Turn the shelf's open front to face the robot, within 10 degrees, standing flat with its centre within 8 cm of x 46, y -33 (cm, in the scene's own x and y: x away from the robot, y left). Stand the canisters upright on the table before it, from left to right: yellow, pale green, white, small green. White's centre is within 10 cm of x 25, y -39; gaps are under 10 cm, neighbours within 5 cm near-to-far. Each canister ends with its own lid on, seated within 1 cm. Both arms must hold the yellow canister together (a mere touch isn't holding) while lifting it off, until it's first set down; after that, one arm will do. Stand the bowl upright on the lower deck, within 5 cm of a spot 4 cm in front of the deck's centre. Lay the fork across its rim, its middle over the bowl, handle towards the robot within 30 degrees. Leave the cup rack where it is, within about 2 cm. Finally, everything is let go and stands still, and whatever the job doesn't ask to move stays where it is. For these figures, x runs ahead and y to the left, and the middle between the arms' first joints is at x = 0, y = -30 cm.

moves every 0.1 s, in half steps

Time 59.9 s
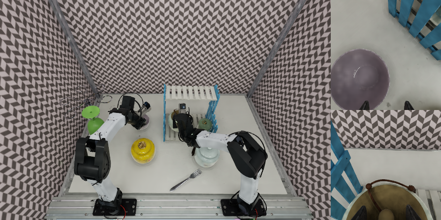C550 R521687400492535593600500509045 L468693389533583544573506432040

R499506497
R499506497
R499506497
R500502500500500500460
R500500500500500500460
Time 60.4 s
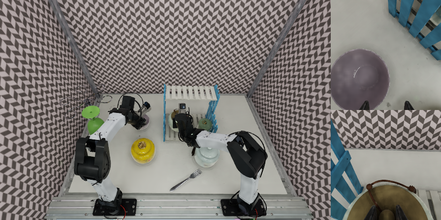C550 R521686400492535593600500509019 L468693389533583544573506432040

R500500500500500500477
R500500500500500500485
R500500500500500500485
R500500500500500500485
R507460499510504508490
R514418497519506516490
R520386472525506523490
R526356446530506527490
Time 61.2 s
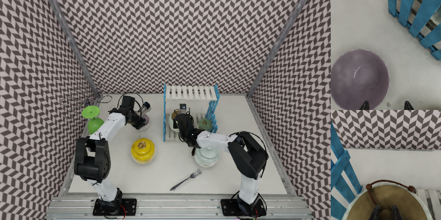C550 R522686399492535593600500509016 L468693389533583544573506432040

R523346412528496527490
R511336392528488527490
R494318377535472531490
R484312370538462535490
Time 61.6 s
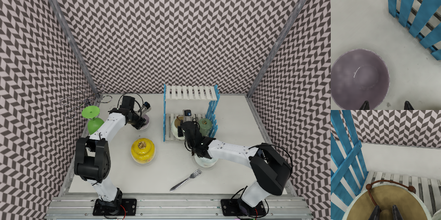C550 R525680383485536592599499517016 L468693389533583544573506432040

R462324366543446537490
R442338362545436538490
R418392367537422532490
R403430372528412527490
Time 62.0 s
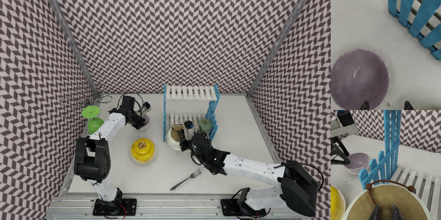C550 R518674359451531582586501551016 L468693389533584544573506432040

R415454411524428527490
R428460443523446529490
R449448477524468536490
R461442495525484538490
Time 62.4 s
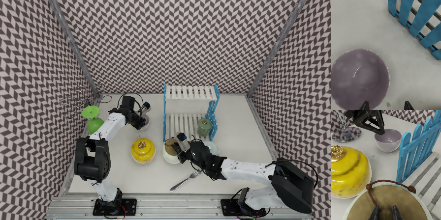C550 R511688349434540564570501571016 L468693389533584544573506432040

R476442501524494536490
R483446504520498530490
R494468500512498518490
R502492494505498509490
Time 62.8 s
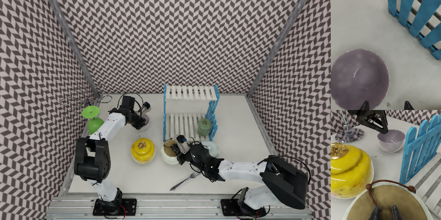C550 R510690349432536564569501572016 L468693389533584544573506432040

R506504491501498503490
R509518489499498497490
R504510491498500499490
R500502494
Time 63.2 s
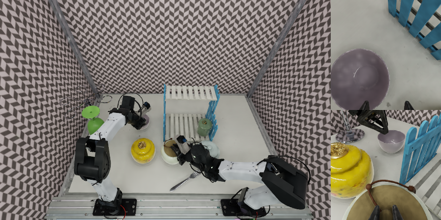C550 R510690349432535564569501573016 L468693389533584544573506432040

R502502494
R502502494
R502502494
R502502494
R502502494
R502504494
R502502494
R502502494
R502502494
R502502494
R502502494
R502502494
R502502494
R502504496
R502504496
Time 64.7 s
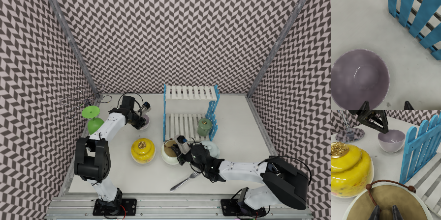C550 R510690349432535564569501573016 L468693389533583544573506432040

R501504498
R501504498
R500502500500500500530
R499500502500500500530
R499498502502500501523
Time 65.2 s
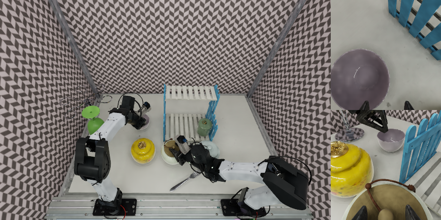C550 R510690349432536564569501572044 L468693389533583544573506432040

R497498501
R497498501
R497498501
R497498501
R497498501
R497498501
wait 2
R498498504
R498498504
R498498504
R498498504
R521510491496502494540
R542522476489506485540
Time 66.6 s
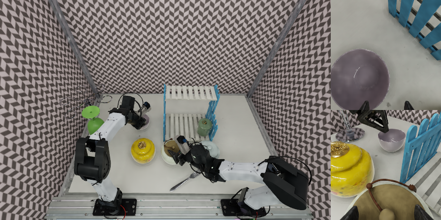C550 R510690349432536564569501572064 L468693389533583544573506432040

R576508462488516482530
R601492453487524484511
R615480499482562480506
R620482551476598475500
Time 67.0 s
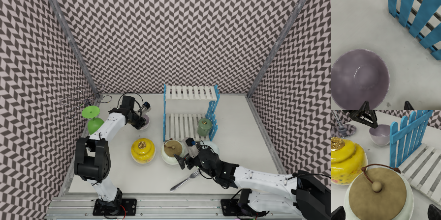C550 R522685344444542571579501562093 L468693389533583544573506432040

R610494590462614472500
R612494602457618474500
R622498597459624483500
R632500588466630488500
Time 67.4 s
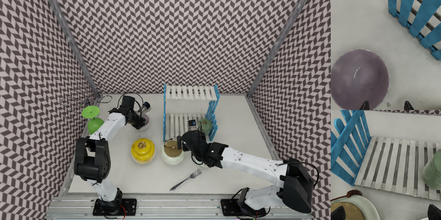C550 R529681359484558580598501519093 L468693389533583544573506432040

R624504561478632491500
R613502541489630491500
R598504525496622490500
R590502517501614487500
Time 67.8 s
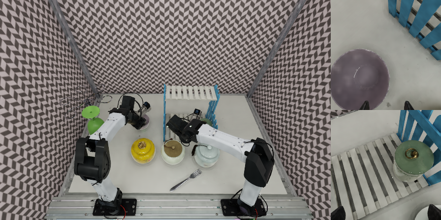C550 R538682373534568565588502453093 L468693389533583544573506432040

R586514526503600488500
R583524536503588488500
R577526529501560487500
R566524523499534487500
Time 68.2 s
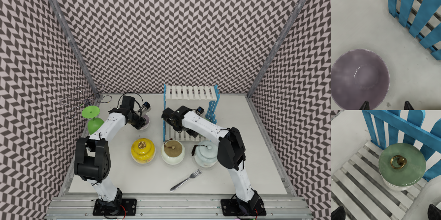C550 R543688381554568549564504423093 L468693389533583544573506432040

R551506501497516486500
R534494496499506487500
R526496493497504486500
R526494493497502486500
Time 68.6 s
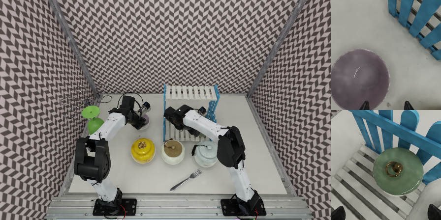C550 R546689383557568546559505420093 L468693389533583544573506432040

R526494493497502486500
R525494493497502486500
R526496493497502486500
R526494493497502486500
R526496493497502486500
R525494493497502486500
R525494493497502486500
R526494493497502486500
R525494493497502486500
R527508509502500490500
R528522527507498494500
R546538531505498493500
R557532534505498493500
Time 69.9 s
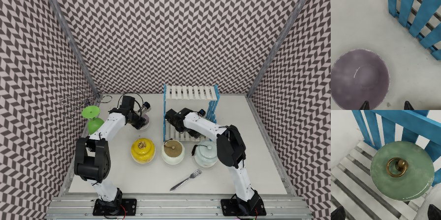C550 R549697385557568546560503420093 L468693389533583544573506432040

R560518529505500493500
R551502523507500494500
R540492518507500494500
R538490513507500492500
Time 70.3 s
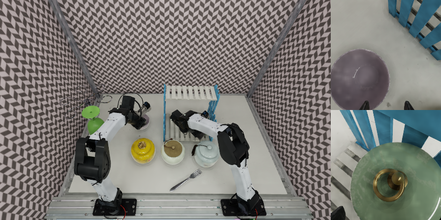C550 R554704388557568546560503420094 L468693389533583544573506432040

R539488511506500491500
R538486507504502491500
R537480504504502491500
R537478500502502490500
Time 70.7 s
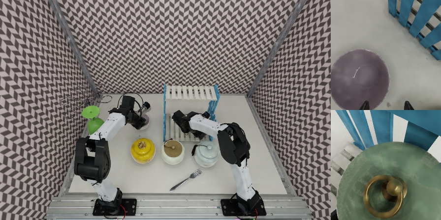C550 R556706389557568546560503420094 L468693389533583544573506432040

R538480496500504489500
R541480495500504489500
R536478495500504489500
R533476494500502489500
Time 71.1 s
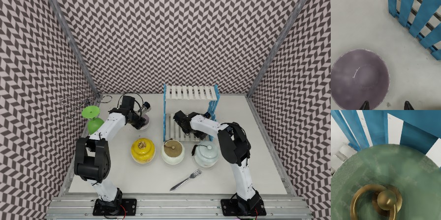C550 R558708389558568545560502420094 L468693389533583544573506432040

R528472496502502490500
R526472495502502490500
R528472494502502490500
R528472494500502489500
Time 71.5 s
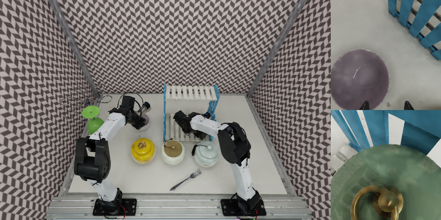C550 R558708389558568545560502420094 L468693389533583544573506432040

R528470494500502489500
R528470494502502490500
R528470494502502490500
R528470494502502490500
R526468495502502490500
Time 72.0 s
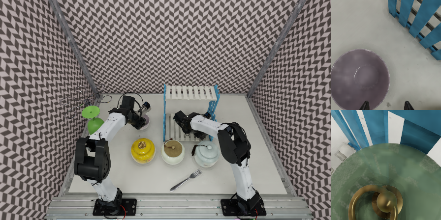C550 R558708389558568545560502420094 L468693389533583544573506432040

R526468495502502490500
R524472495499502491500
R522478494499502491500
R522480494497502490500
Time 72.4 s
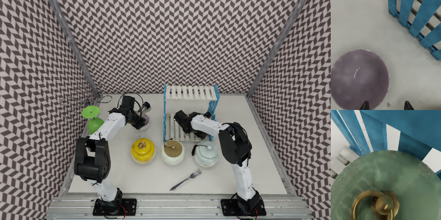C550 R559707389558567546560503420094 L468693389533583544573506432040

R522480494499502491500
R522480494499502491500
R519480495499502491500
R519480495499502493500
R519482495499502493500
R519482495499502493500
R519482495499502493500
R519482495499502493500
R519482495499502493500
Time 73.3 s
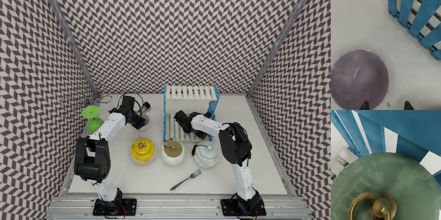C550 R560707389559567545559502420094 L468693389533583544573506432040

R517482496500502494500
R510484496
R505490498
R503498499
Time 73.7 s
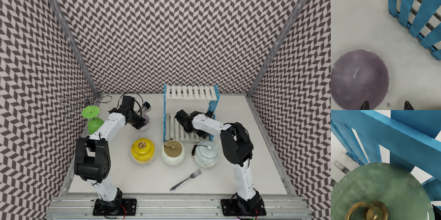C550 R561704389561565545559501419094 L468693389533583544573506432040

R501500498
hold
R501500503499502497500
R501500509499506497500
R499500513500508500500
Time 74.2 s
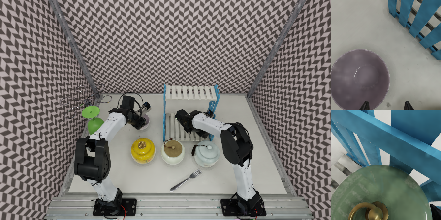C550 R561702389561565545558501419094 L468693389533583544573506432040

R500506515501512498500
R503524508495510496500
R504532502493506495500
R503530497493504495500
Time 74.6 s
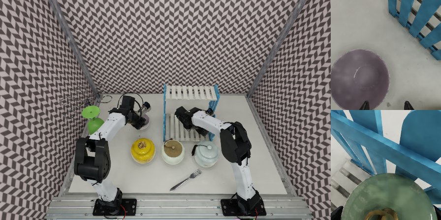C550 R561701391562565544556502417094 L468693389533583544573506432040

R502526496495502496500
R501526498
R500526500
R500526500
R500526500
R500526500
R500526500
R500524500
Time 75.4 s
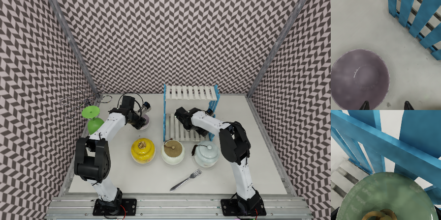C550 R562703391563565542555500417094 L468693389533583544573506432040

R500516500
R498506499
hold
hold
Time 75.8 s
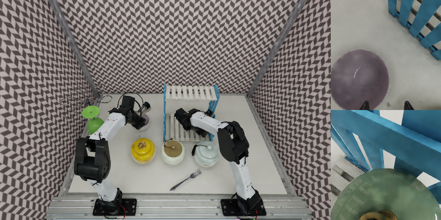C550 R562705390564565542555499416094 L468693389533583544573506432040

hold
R500498500500500500494
R500500500500500500494
R500500500500500500488
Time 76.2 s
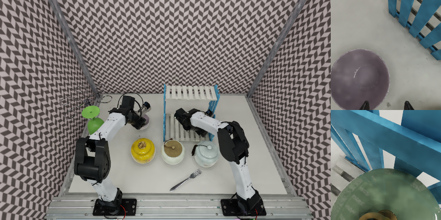C550 R562705390564565542555500416086 L468693389533583544573506432040

R500500500500500500488
R500500500500500500488
R500500500500500500488
R500500500500500500494
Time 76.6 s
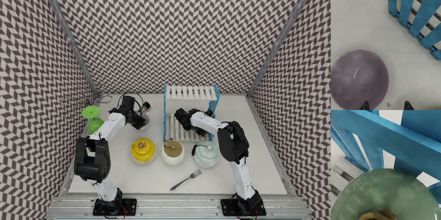C550 R562705390564565542555500416081 L468693389533583544573506432040

R497488490500502496494
R496474479499506493494
R473454472501502492504
R451434467503498493500
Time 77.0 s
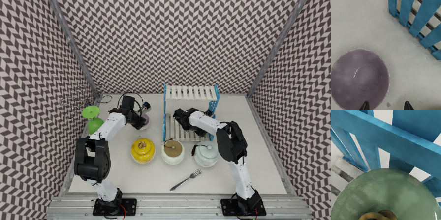C550 R560703389566564539553498415081 L468693389533583544573506432040

R442408457505482493500
R448392448505472493500
R470372440501458492500
R485342442504450495500
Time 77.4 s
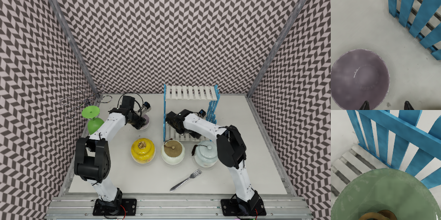C550 R550692381560564548565496424081 L468693389533583544573506432040

R496326442507442499500
R497330445507438503500
R509364441503440503500
R519394438500442506500
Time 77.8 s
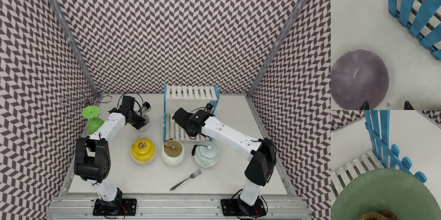C550 R552669370544564563583498444081 L468693389533583544573506432040

R539436436493448508500
R548460435488452513500
R562488437486456514500
R574508440485460516500
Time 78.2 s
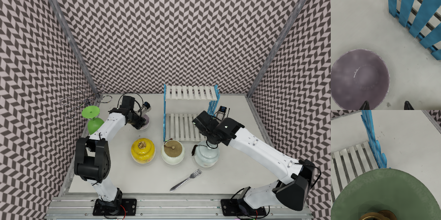C550 R565665358530571564592496461081 L468693389533583544573506432040

R578524447490458515500
R572526456495456517500
R561530473507456514500
R550532488519454512500
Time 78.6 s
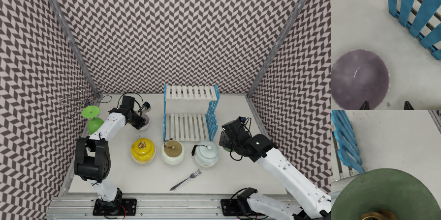C550 R584674348522577560596495471081 L468693389533583544573506432040

R527538507533454509500
R513536522542456508500
R494536536549456507500
R488532545554458505500
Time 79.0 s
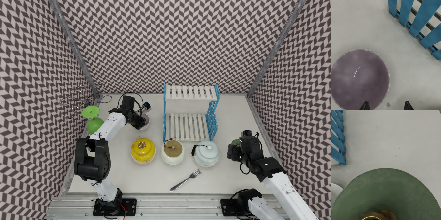C550 R593688343516575564598496481081 L468693389533583544573506432040

R487532547552466504500
R488530545550470505500
R486516546543476505500
R485504543539482505500
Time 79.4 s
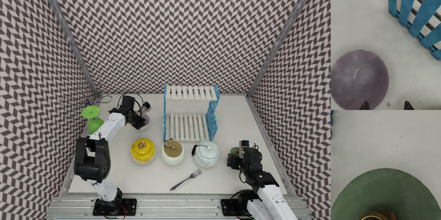C550 R597707342512571569599497487081 L468693389533583544573506432040

R479488541535484505500
R479486535529486508500
R480490522519488506500
R481496514513488505500
